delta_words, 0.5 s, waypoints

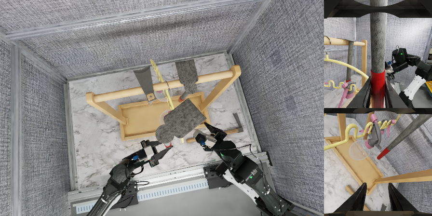R 181 809 93, -46 51 73, 50 -53 69, 47. L 21 688 23, 86 -27 42, 42 -7 -90, 26. Camera 1168, 0 97 23, 100 0 0

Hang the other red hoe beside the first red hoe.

R right 67 down 169 away 16 tipnear 19 ccw 10 tipright 34 open 1 L right 108 up 59 away 12 tipaway 4 ccw 16 tipright 9 close 26
